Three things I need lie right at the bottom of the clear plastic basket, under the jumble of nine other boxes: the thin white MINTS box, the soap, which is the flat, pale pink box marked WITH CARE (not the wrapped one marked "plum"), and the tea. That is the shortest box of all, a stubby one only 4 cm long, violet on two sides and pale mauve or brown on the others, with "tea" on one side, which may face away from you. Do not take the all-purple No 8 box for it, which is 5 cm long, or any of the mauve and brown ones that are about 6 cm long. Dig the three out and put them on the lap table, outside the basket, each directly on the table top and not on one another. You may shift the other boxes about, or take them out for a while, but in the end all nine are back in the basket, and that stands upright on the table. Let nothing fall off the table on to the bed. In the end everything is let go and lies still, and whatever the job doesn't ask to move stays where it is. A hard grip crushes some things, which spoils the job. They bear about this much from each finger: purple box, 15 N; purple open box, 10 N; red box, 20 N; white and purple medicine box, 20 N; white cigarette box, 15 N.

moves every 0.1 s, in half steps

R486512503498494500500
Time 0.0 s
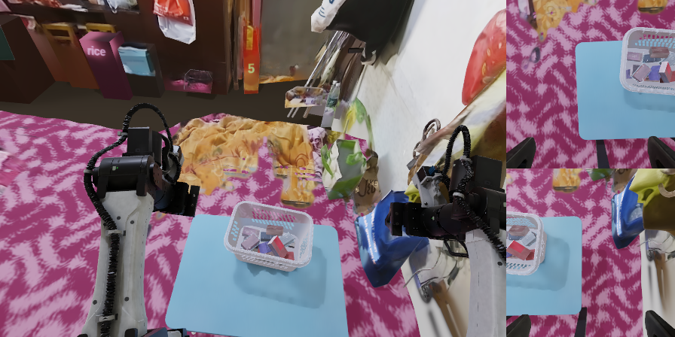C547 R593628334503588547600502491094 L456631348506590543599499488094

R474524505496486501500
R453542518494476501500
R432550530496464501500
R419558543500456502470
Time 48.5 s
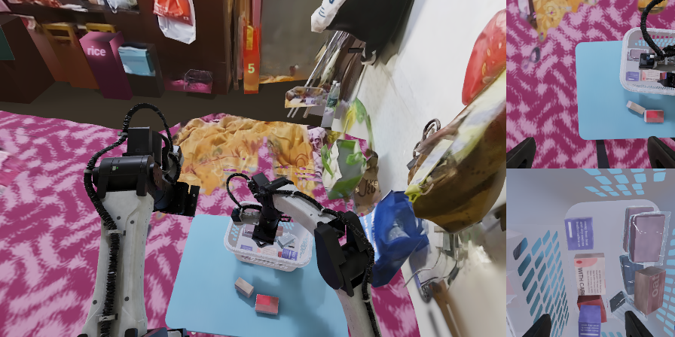C547 R513701363489599495524507597061 L456631348506590543599499488094

R520608506493492495500
R517586503498494498500
R516570499
R518544497
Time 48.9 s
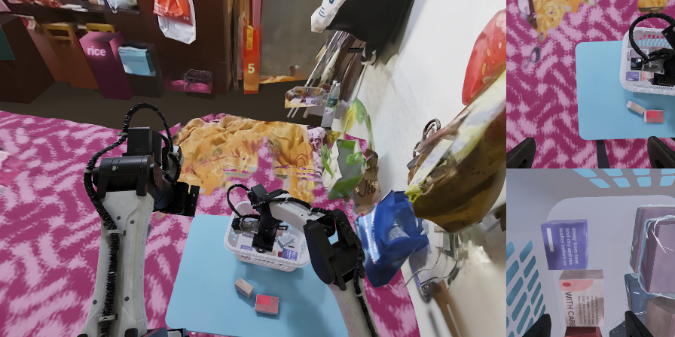C547 R513714365489599496522506597061 L456631348506590543599499488094

R518524497495498497500
R519512492493498497500
R522510489491498496500
R522510486489498496500
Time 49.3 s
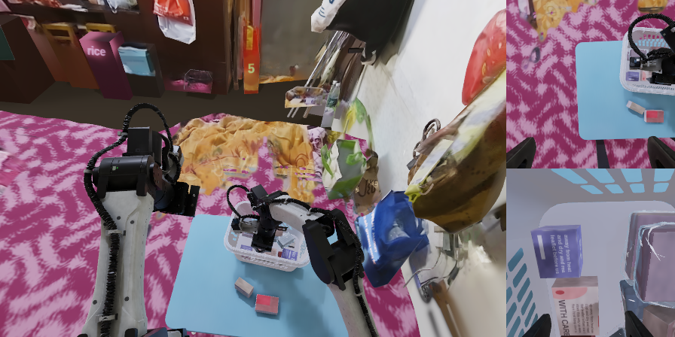C547 R512715366488599498522505597061 L456631348506590543599499488094

R524510485489498494500
R521508484489498494500
R517504484489498496500
R509500486493498497500
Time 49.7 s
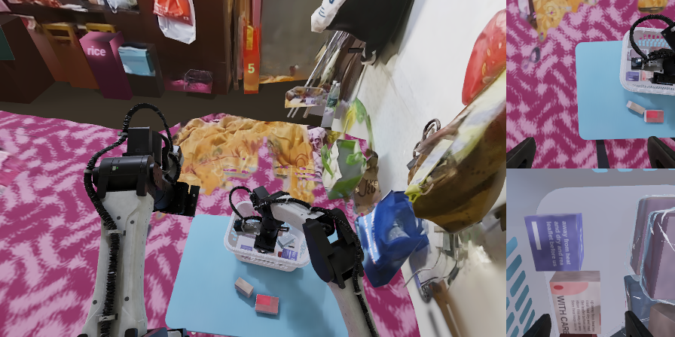C547 R515717365490599495521507597061 L456631348506590543599499488094

R502496491
R499496496
R498496498
R498496500
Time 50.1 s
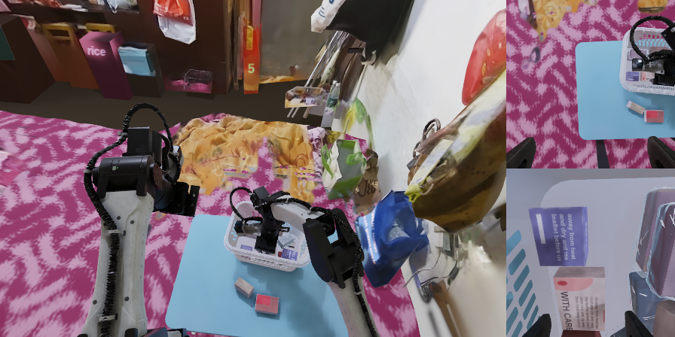C547 R515717364491599493521509597061 L456631348506590543599499488094

R496496501
R496496503
R496496503
R496496503
R496496501
R496496501
R496496503
R501514496496500501500
R504532491494500499500
R507546484489500498500
R510558480487500494500
R509550482489500496500
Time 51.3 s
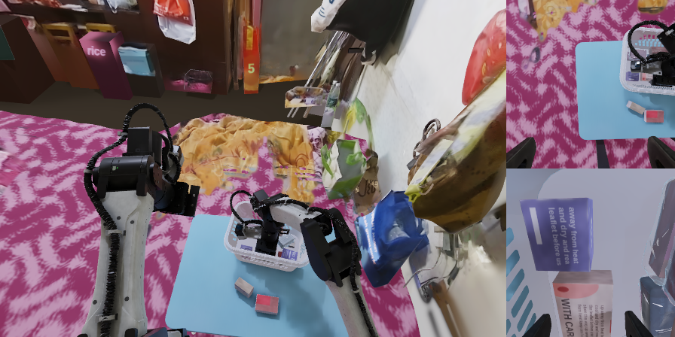C547 R516721362493599489521512597061 L456631348506590543599499488094

R506534489494500499500
R501518496
R501516496
R501514496
R501514496
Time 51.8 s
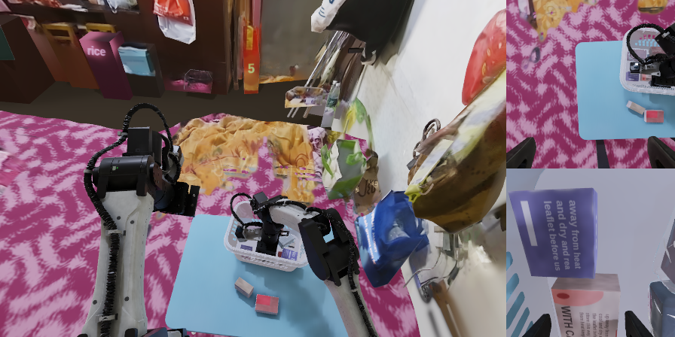C547 R517723362494599488521513597061 L456631348506590543599499488094

R501514496498500500482
R501516496498500500482
R501516496496500501490
R501516496496500501495
